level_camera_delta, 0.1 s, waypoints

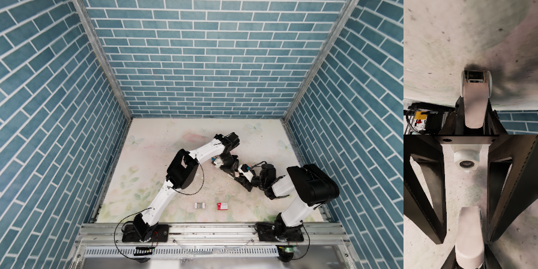R 211 868 405, -75 48 45, 52 2 85, 26. L 192 834 415, 46 83 -31, 51 4 86, 36. Camera 884, 1 77 63, 100 -1 0

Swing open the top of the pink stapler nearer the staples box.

R501500500500499500491 L509505499502500499495
